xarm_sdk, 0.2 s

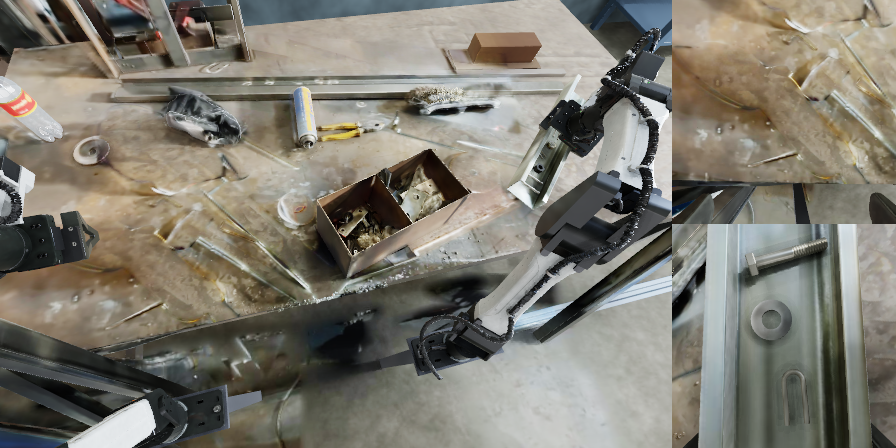R 385 -653 206, 44 -28 -85, -77 -61 -19, 72. L 279 357 299, 46 1 -89, 1 -100 0, 94. Camera 4 7 751, 43 -14 -89, -23 -97 4
right.set_servo_cartesian([385.1, -653.3, 206.4, -167.3, -28.9, -57.5])
right.set_gripper_position(653)
left.set_servo_cartesian([278.7, 356.6, 298.7, -179.8, -27.7, 0.4])
left.set_gripper_position(850)

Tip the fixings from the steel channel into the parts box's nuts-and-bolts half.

right.set_servo_cartesian([404.3, -581.9, 297.3, -158.2, -32.7, -52.4])
right.set_gripper_position(283)
left.set_servo_cartesian([282.5, 353.8, 298.4, -180.3, -28.2, 0.1])
